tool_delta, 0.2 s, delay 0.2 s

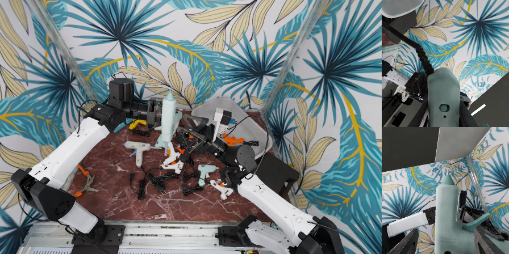R -15 370 307, -79 -51 34, 21 30 93, 69. L -55 429 387, 98 18 -2, 17 -83 53, 32. Camera 832, 1 78 62, 100 -1 0

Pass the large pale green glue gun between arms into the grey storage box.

R500500500500500500501 L496503497499501501468
